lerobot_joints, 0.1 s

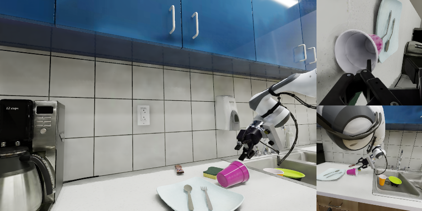R joints -64 57 47 -79 10 88 -39, 568 -141 251, -17 85 -51, -12 49 86, 57. Camera 14 457 417, 93 -35 8, -35 -94 -2
{"j1.pos": -63.7, "j2.pos": 57.3, "j3.pos": 46.7, "j4.pos": -79.4, "j5.pos": 9.8, "j6.pos": 88.2, "j7.pos": -39.3, "grip.pos": 65}

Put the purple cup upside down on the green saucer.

{"j1.pos": -58.8, "j2.pos": 56.3, "j3.pos": 46.5, "j4.pos": -73.0, "j5.pos": 3.1, "j6.pos": 82.1, "j7.pos": -39.4, "grip.pos": 71}
